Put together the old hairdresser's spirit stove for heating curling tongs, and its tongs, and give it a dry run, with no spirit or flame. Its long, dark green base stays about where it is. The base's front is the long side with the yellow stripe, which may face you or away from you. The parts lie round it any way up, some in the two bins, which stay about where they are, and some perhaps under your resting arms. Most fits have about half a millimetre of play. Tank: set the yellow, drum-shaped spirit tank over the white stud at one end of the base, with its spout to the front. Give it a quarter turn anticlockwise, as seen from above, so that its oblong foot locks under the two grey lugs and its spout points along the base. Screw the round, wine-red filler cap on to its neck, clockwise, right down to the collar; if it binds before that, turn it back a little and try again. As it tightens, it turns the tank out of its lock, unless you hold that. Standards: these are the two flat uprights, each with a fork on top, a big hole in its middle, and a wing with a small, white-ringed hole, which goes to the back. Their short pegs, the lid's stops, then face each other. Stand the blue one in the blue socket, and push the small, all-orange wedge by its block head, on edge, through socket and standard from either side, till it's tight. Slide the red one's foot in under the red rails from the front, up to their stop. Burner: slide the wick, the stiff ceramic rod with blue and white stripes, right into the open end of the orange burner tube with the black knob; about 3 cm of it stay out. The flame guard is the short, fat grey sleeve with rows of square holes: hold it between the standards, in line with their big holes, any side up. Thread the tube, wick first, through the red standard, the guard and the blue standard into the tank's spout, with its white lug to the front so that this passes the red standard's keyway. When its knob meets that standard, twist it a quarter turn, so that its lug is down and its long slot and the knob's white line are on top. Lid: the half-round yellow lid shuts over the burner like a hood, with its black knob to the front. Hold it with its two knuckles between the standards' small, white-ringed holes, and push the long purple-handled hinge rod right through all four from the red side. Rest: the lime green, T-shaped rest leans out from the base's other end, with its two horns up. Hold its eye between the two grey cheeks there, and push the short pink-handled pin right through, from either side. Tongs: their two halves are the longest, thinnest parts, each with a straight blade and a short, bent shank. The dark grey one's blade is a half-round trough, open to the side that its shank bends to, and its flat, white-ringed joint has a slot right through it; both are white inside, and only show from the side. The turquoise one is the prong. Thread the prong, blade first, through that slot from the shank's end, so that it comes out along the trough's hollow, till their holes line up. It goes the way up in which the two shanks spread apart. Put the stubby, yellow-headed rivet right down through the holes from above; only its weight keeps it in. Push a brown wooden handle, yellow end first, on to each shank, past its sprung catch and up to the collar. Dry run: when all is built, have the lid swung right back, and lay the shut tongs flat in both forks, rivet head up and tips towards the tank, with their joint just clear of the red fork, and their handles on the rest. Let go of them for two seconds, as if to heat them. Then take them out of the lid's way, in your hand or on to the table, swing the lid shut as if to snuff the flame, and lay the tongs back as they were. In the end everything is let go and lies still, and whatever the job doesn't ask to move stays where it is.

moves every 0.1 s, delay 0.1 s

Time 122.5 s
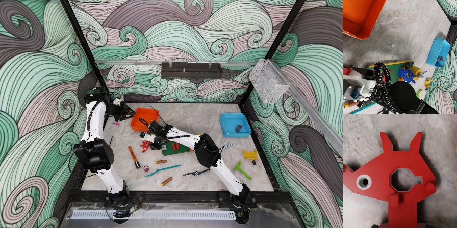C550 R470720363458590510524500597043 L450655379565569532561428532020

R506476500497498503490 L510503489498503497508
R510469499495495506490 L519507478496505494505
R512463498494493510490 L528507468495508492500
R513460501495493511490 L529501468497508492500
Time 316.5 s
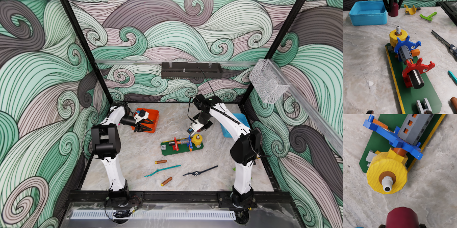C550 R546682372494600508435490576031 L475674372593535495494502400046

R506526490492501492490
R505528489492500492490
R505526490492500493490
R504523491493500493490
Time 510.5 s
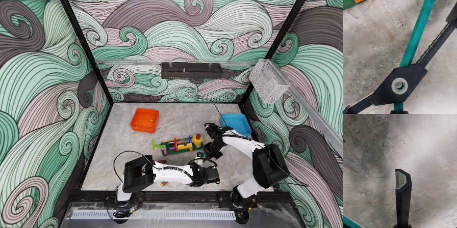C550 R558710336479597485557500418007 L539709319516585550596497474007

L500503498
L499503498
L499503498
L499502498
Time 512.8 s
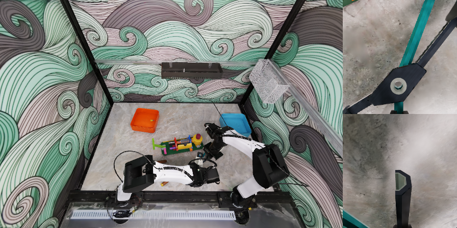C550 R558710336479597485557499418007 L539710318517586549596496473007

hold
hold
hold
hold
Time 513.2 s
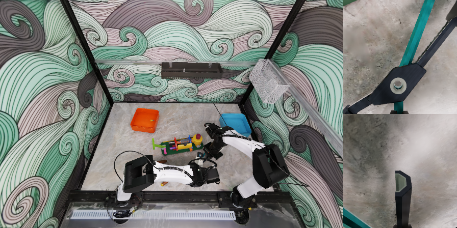C550 R558710336479597485557499418007 L539710318516586549596497473007

hold
hold
hold
hold
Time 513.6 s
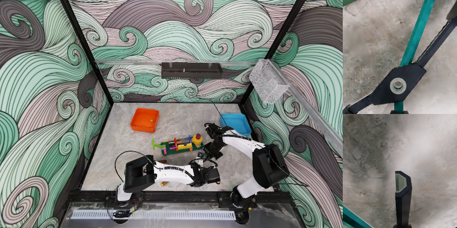C550 R558710336479597485557499418007 L539710318515586549596498473007

hold
L498500500
L495500499500500500500
L495500499
L493501498496501500500
L492502497493501500500
L496501497493501499500
L499500498494501499500
L500499498496502499500
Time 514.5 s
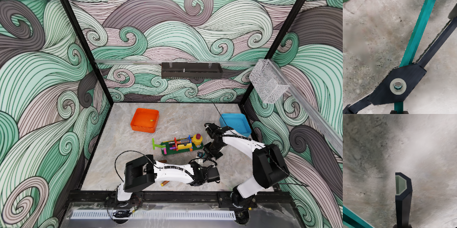C550 R558710336479597485557499418007 L539710318515587546596497474007

L500498498497502499500
L500498498497501499500
L500498498
L500497498
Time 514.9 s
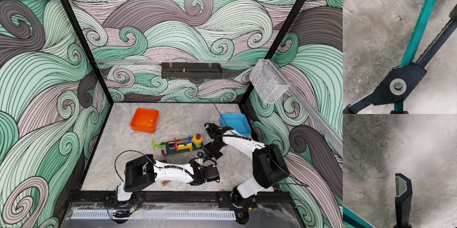C550 R558710336479596484557499418007 L539711318516588545596497473007

L500497498
L500497499
L500497499
L500497499
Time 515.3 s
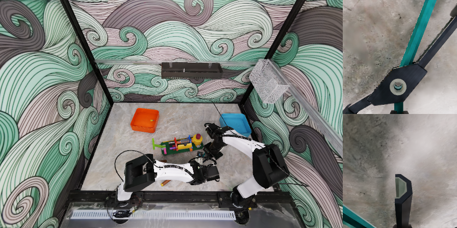C550 R558710336479596484557499418007 L539711318516589543596496473007

L500496499
L500497499
L499497500
L500497501
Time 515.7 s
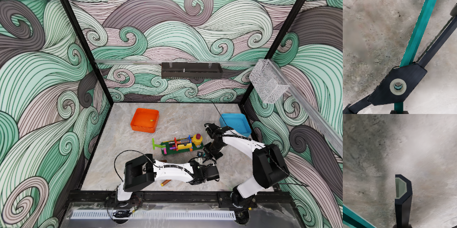C550 R558710336479596484557499418007 L539711318516589542596496473007

R500500502 L500498501
R501500502
R501500502
R501500502
R501500502 L500500500500500500500
R501500502
R501500502
hold
L500500500500500500514
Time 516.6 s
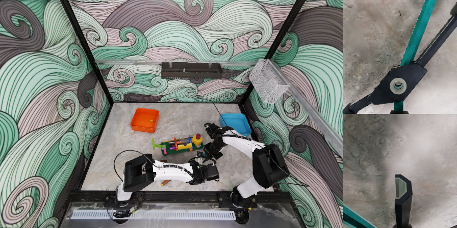C550 R557710336478596484557499418007 L539710318516589542596496473007

L500500500500500500514
L500500500500500500508
R500499497
R499499496
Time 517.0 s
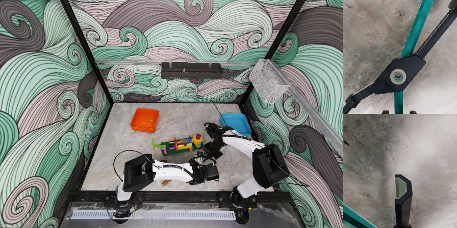C550 R558710337479597486558501418007 L539710318516589542596496473021

R499499496
R499499496 L500498498
R500499496 L500494495
R500500496 L495483492
R500500496 L492472489
R499500497 L482468493
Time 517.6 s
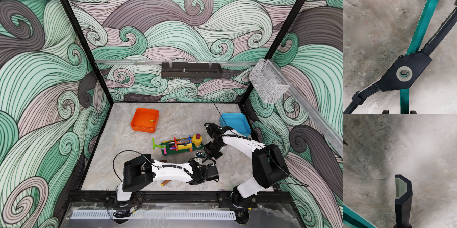C550 R558710337480597486558500418007 L537709317514590542596497472021

R499500498 L472469499
L471480503
L465491507
L463498513
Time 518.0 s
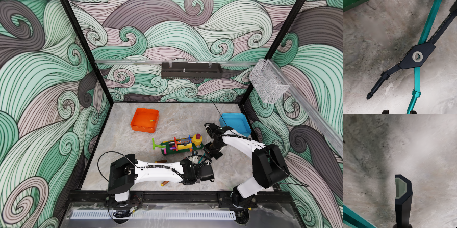C550 R558710336479597485557500418007 L530698315518589542596494472021

L457501517
L471498513
L474496512
L473497512
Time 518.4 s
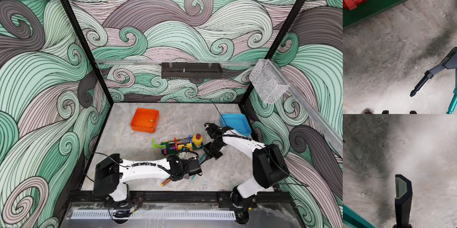C550 R558710336479597485557500418007 L517698319515589542596496474021

L464499515
L475497513
L476496512
L473498512
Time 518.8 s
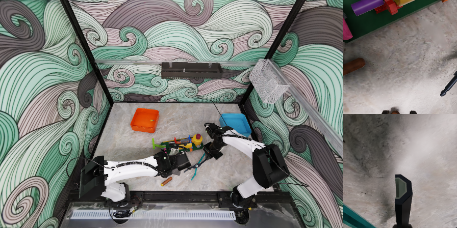C550 R558710336479597485557500418007 L506696322516589542596495474021

L463499514
L474498512
L475498511
L472500511500503502500
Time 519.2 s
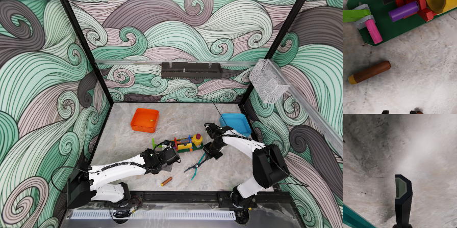C550 R558710336479597485557500418007 L495694326517589543597494475021

L463500514
L473499510
L474499509499503501500
L471500510498504501500
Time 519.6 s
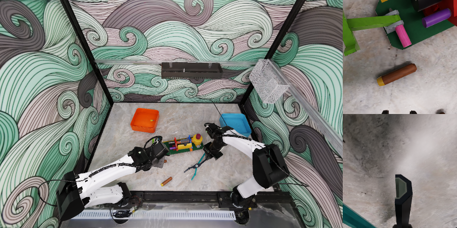C550 R558710336479597485557500418007 L484693330516589544597495475021

L462500513498503501500
L474499509499504501500
L480500507499506501500
L483501507499506501500
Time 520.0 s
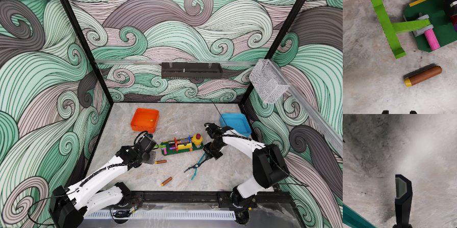C550 R558710336479597485557500418007 L472692334516589544597494477021

L479501509499504501500
L482499508499504501500
L488500507499504500500
L493500506499504500500
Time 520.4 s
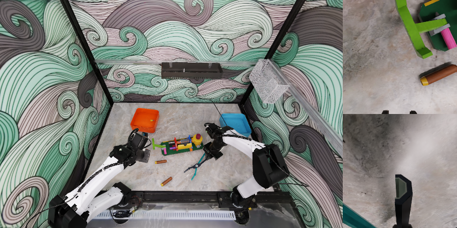C550 R558710336479597485557500418007 L465691336514589543597496476021

L495499506500504499500
L496499506500503499500
L495498507
L496498507
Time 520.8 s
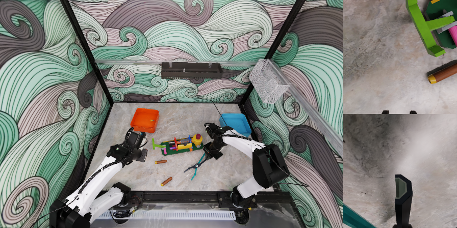C550 R558710336479597485557500418007 L461691336515590542597496474021

L496498507
L498497507
L500497506
L502497506
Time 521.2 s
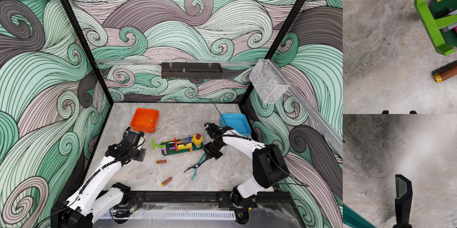C550 R558710336479597485557500418007 L459692337514590541596496474021

L503497506
L503497506
L503497506
L503497506
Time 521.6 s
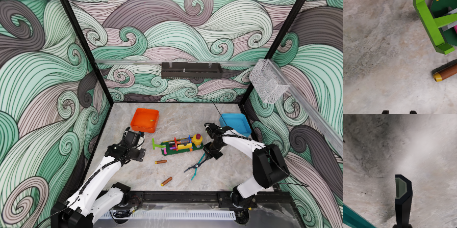C550 R558710336479597485557500418007 L459692337515590541596496473021

L502497506
L502496506
L502495506
L502496505
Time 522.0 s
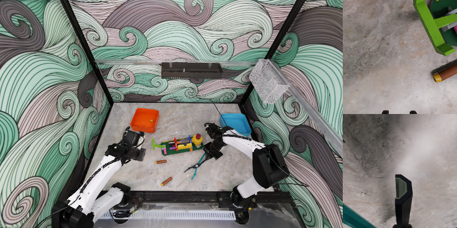C550 R558710336479597485557500418007 L459692337516590540596495473021

L501498503
hold
hold
hold
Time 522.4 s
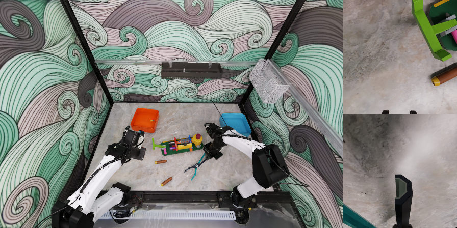C550 R558710336479597485557500418007 L460691338516589542596495473021

R499500498501500501500
R498500497500499502500
R498503497501499502500
R497504500502499503500
R497504500503499503500
R497504502503499503500
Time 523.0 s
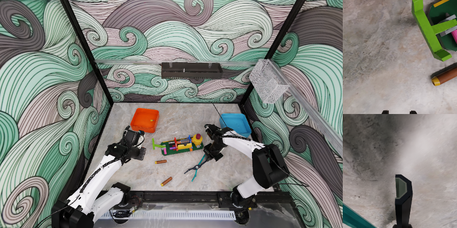C550 R558712335479596484557499418007 L460691338516589542596495473021

R497504503503499503500
R497505503503499503500
R497506503503499503500
R497507502502499503500
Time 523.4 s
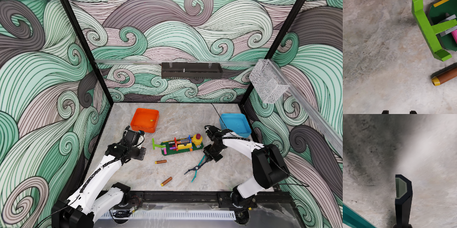C550 R558714334478596484557500418007 L460691338516589542596495473021

R497504503502499502500
R497505503503499503500
R497507503503499503500
R497509502503499503500
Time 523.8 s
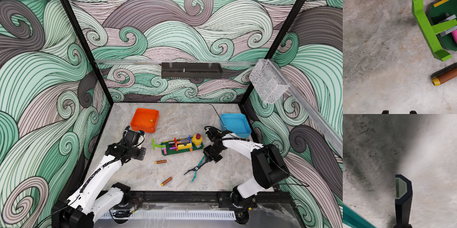C550 R558716334477596486558501418007 L460691338516589542596495473021

R497507503503499503500
R496506505503499503500
R497506505503499503500
R497507504503499502500
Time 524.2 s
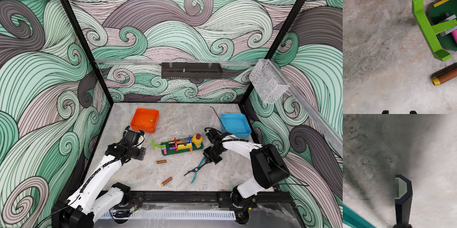C550 R558718334476596487558503418007 L460691338516589542596495473021

R497507503
R498506503
R500500500500500500500
R500500500
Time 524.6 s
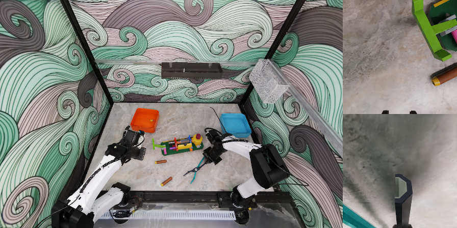C550 R558719334475596488558505418007 L460691338516589542596495473021

hold
hold
R501500500500500500514 L499498507501503500518
R501500500500500500510 L499495514502506499518
R501497500500500500505 L499492528503511498509
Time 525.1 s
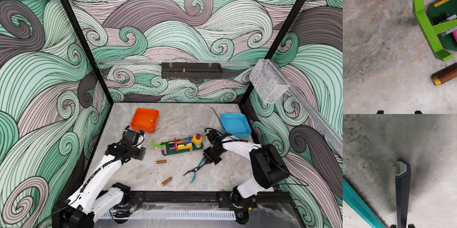C550 R557719334475596488558505418015 L459691339516590541596495473033

R502494501 L501490539505515497500
R502493501 L503490539506517497500
R505485503 L504492541507520496500
R507477506502501500500 L505494542508522496500
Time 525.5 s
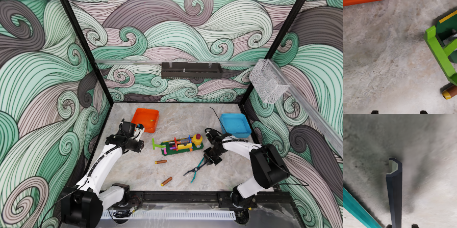C550 R558719333476596486557503418018 L457690350521589540593494464038

R509471508 L504496544508522496500
R516469507502503500500 L505498545508523495500
R525471505500505500500 L506498545509523495500
R530472503500507499500 L505499545509523495500
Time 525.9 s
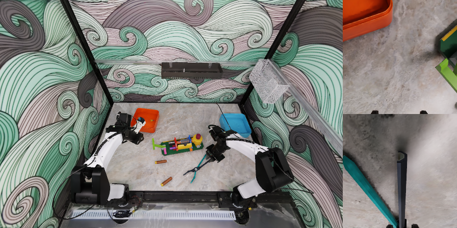C550 R561712336474596489554505416018 L455690364531587539585493449038

R535474502500509499500 L506501544508523495500
R537475502500511499500 L505502543508522495500
R541477503500512499500 L505504543508522494500
R529483502500507499500 L506502527506517495500
